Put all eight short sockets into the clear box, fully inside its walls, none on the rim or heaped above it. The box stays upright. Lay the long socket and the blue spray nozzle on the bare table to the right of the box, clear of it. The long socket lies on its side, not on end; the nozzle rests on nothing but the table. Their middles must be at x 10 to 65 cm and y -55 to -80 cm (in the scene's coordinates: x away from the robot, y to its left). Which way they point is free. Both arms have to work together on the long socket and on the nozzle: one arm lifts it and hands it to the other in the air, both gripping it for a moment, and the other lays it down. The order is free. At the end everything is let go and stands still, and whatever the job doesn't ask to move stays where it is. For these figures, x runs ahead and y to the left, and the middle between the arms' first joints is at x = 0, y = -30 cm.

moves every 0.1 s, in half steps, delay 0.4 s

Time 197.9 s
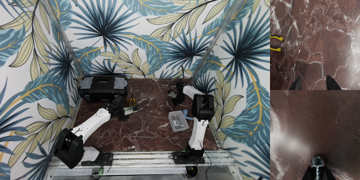C553 R593724376501600500585500552016 L488694336542588525522517404038

R500502497
R500502497
R500502497
R499502496
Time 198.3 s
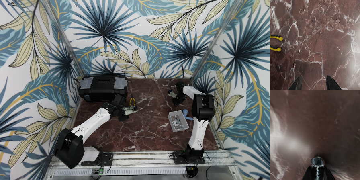C553 R593724376500600500585500552016 L488694336542588525522517404038

R500502497
R500502497
R500502497
R500502497
R500502497
R500502497
R499502496
R500502497
R515470503499508498490
R532436510499518498490
R558434522500530500490
R574442537503536500490
R570466530500534500490
R563488522496532501490
R555492519497530500490
R550488525500528500490
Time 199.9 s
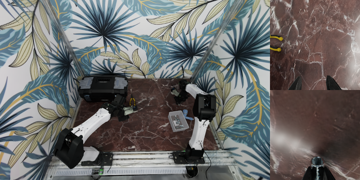C553 R599718378500600500590500544016 L488694336542588525522517404038

R531482521503520500490
R523490517503512500490
R513498512503508500490
R511504517503506500490
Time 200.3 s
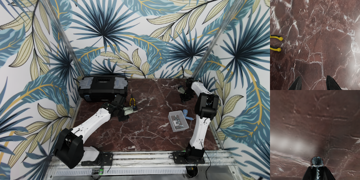C553 R610719381500600498596501528016 L488694336542588525522517404038

R510500518504504499490
R510496521507504499490
R507492523509502498490
R505494525510502497490
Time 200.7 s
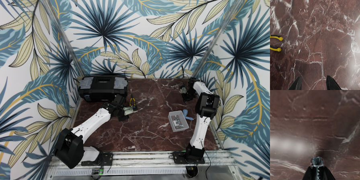C553 R615721382499600496598501522016 L488694336542588525522517404038

R504496523509502498490
R503500521509502498490
R501502517507502499490
R501502517507502499490
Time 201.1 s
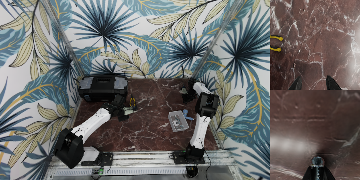C553 R616723382499600495598502521016 L488694336542588525522517404038

R502502514506502498490
R502502514506500498490
R500502513
R500502513506500498518
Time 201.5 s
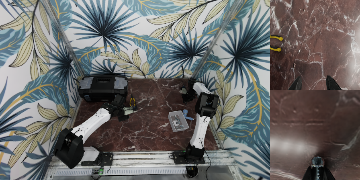C553 R616724383499600497598501521016 L488694336542588525522517404038

R502502512504502499518
R501500510503502497515
R505502509
R506502510
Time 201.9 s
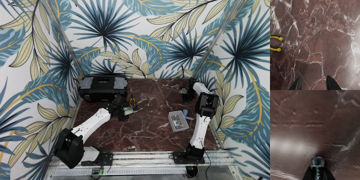C553 R616724383499600497598501521017 L488694336542588525522517404038

R506502510
R506502510
R506502510
R508502509
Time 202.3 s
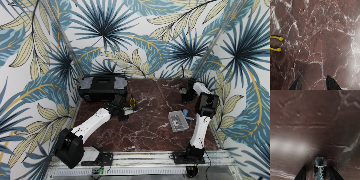C553 R615724383498600498598503520032 L488694336542588525522517404038

R506500508
R502500506
hold
hold
hold
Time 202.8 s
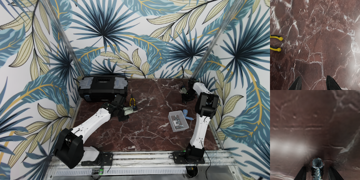C553 R616724384500600499598500520032 L488694336542588525522517404038

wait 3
R496464493497506503500
R495430488494512502500
R491410465490524503500
R485400442485534505500
R478418409480542507526
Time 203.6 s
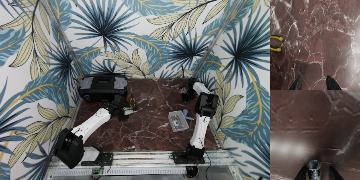C553 R617724385501600499598500519032 L488694336542588525522517404038

R473418397481546506526
R477428420490534503514
R477444427491534502500
R480462436494532502500
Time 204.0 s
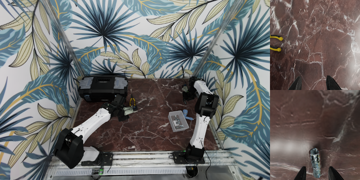C553 R616717381499600492600501506044 L488694336542588525522517404038

R479472432491530502500
R484468456498522501500
R488466471503520500500
R488470476506518500500
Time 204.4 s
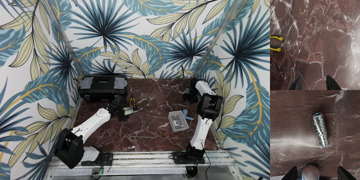C553 R613714369497599484599501489058 L488694336542588525522517404038

R488472473504516502500
R488472476504514502500
R492470481504514502500
R492468481506512500500
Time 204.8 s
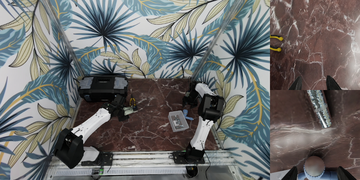C553 R611715362496598479598500479058 L488694336542588525522517404038

R492468481506512500500
R492468478506512500500
R493466485506510500500
R494466490506506500500
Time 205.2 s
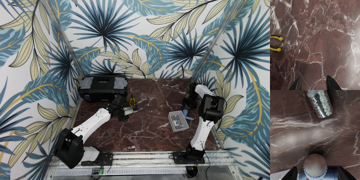C553 R610717359494597477596499474058 L488694336542588525522517404038

R496464495507504502500
R496464495507502502500
R495464494507502502500
R495464494507502502500
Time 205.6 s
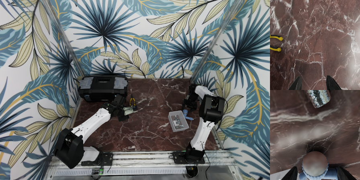C553 R610717357494597477595499470058 L488694336542588525522517404038

R495468494506502500500
R498478494
R498490491
R497500490
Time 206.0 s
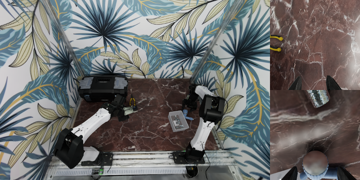C553 R610716357494597478595499469058 L488694336542588525522517404038

R498502491
R499502496
hold
hold
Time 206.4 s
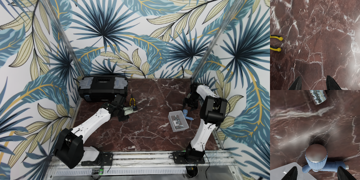C553 R609713357494598481595500469058 L488694336542588525522517404038

hold
hold
R499518498
R498530494500498500500
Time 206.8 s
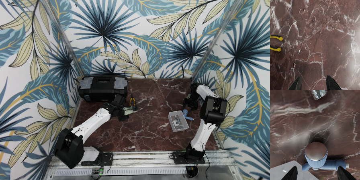C553 R609713356493598480595500468058 L488694336542588525522517404038

R498540494
R500534503
R501530510506498500500
R500528513506498500500
R501528510506498500500
R499528508
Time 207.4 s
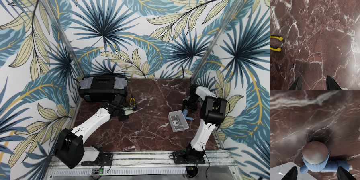C553 R609716353493597477595500468058 L488694336542588525522517404038

R501530507
R499530508
R501526510
R499522508
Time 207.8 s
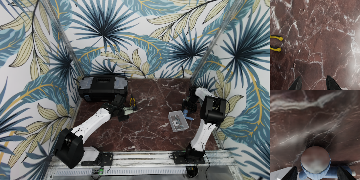C553 R608718353493597478595500468058 L488694336542588525522517404038

R501518510
R501516507
R500516506500498500493
R500516506500498500493
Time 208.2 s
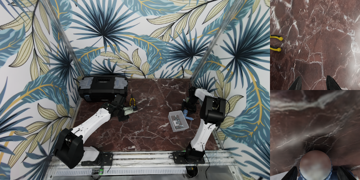C553 R608720353493598479595500468058 L488694336542588525522517404038

R500516506500498500486
R500510503500498500486
R501504502500498500486
R500500500500498500486
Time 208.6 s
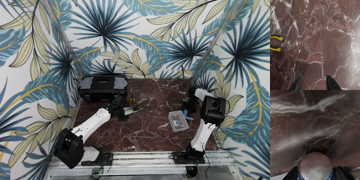C553 R608721354493598480595500468054 L488694336542588525522517404038

R502500499500498500486
R502500499500498500486
R502500499500498500493
R500500500500498500493
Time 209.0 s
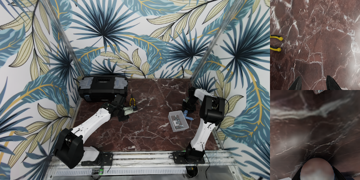C553 R608723354493598480595501468036 L488694336542588525522517404038

R500500500500498500493
hold
hold
hold
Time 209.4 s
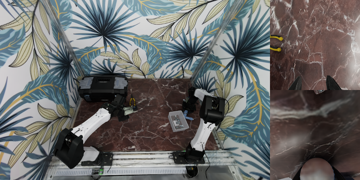C553 R608723354493598480595501469036 L488694336542588525522517404038

R533476501
R562452502
R573458506
R565472502
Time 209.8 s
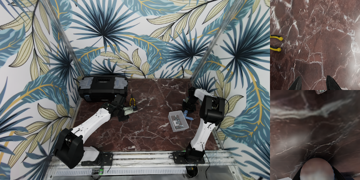C553 R608723354493598480595501470036 L488694336542588525522517404038

R539492493
R521498490493496501490
R512500495
R511498501
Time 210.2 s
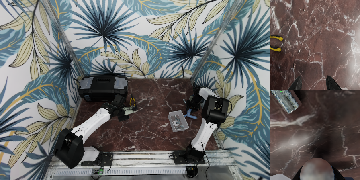C553 R617719356493598483595501468036 L488694336542588525522517404038

R510502502
R510506502
R510508505
R508508503
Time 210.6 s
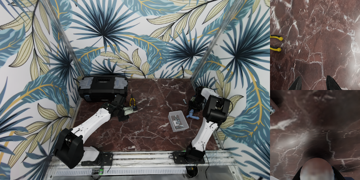C553 R620720355492598480595501470036 L488694336542588525522517404038

R507506502
R506502500
R504500499
R504500499
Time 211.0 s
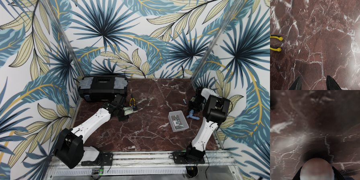C553 R621722355492598480595502470036 L488694336542588525522517404038

R504500499499502498520
R504500499499502498520
R504500499499502498515
hold
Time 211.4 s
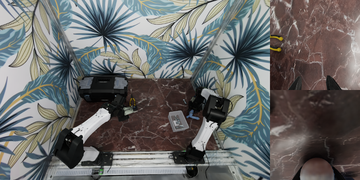C553 R621722356492598480595502470036 L488694336542588525522517404038

hold
hold
hold
hold
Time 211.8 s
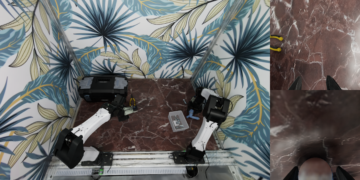C553 R622723355493598480595501470054 L488694336542588525522517404038

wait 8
R498464501
R500430503
R501402504
R499388498
R495378488
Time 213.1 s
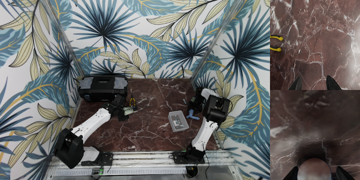C553 R622722355493598480595501470054 L488694336542588525522517404038

R494372484
R492402481
R492436478
R491466477
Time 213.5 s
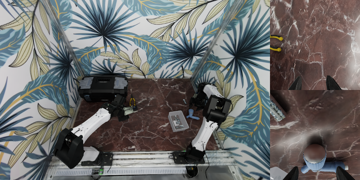C553 R623709359493598480595501469055 L488694336542588525522517404038

R495478485
R496480493
R499480496
R499480498
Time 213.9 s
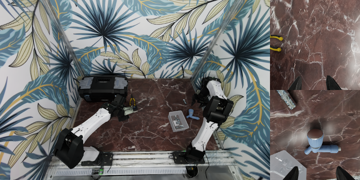C553 R623700357492597479595501469055 L488694336542588525522517404038

R499484498
R499490498
hold
R500504500
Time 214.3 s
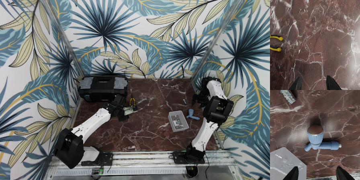C553 R622699357492597478595501469055 L488694336542588525522517404038

R500504500
R500504500
R500504500
R500504500
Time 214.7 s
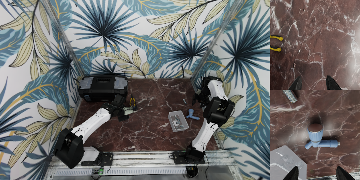C553 R622696357493598480595501469055 L488694336542588525522517404038

R500504500
R500504500
R500504500
R500504500
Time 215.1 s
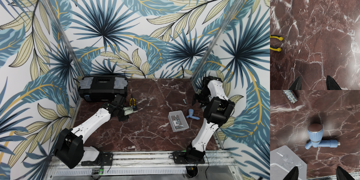C553 R622696357493598480595501469055 L488694336542588525522517404038

R500504500
R500504500
R500504500
R500504500
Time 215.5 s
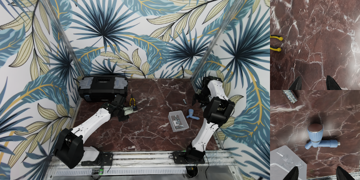C553 R622696357493598480595501469055 L488694336542588525522517404038

hold
hold
hold
hold
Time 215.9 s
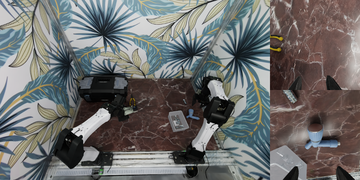C553 R622696357493598480595501469055 L488694336542588525522517404038

done
